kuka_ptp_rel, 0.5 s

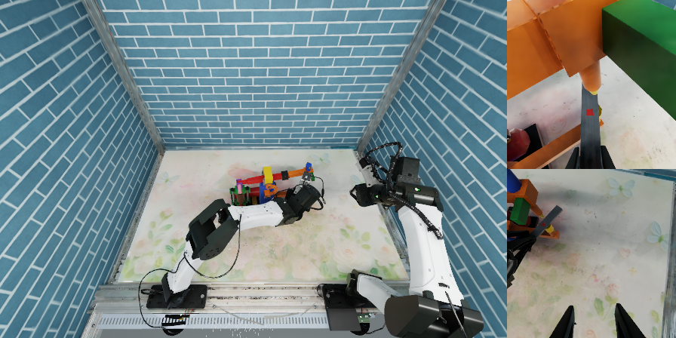R joints -15 62 68 -61 -18 -23, 275 -321 259, 60 15 -79, 24 -97 0, 34. L joints -61 124 92 -5 -33 -21, 357 -161 140, 79 -33 -51, -40 -92 -2, 17. Camera -123 35 861, 64 0 -77, 0 -100 -1

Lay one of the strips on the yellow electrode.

R: GRIP(34.1)
L: PTP_REL {A1 -0.01, A2 0.12, A3 0.18, A4 -0.06, A5 0.04, A6 -0.02}
L: GRIP(0.0)
